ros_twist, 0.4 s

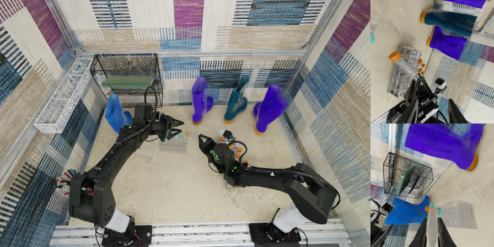R 360 -19 189, 90 39 -19, 2 -46 -89, 14. L 372 81 257, 35 -84 -41, 35 -29 89, 37. Camera -114 60 889, 62 0 -78, -2 -100 -1

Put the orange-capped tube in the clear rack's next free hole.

right_twist: {linear: {x: -0.050, y: -0.015, z: 0.013}, angular: {x: 0.53, y: -0.14, z: -0.02}}
right_gripper: {position: 0.007}
left_twist: {linear: {x: -0.001, y: -0.001, z: 0.000}, angular: {x: 0.00, y: -0.01, z: -0.01}}
left_gripper: {position: 0.038}
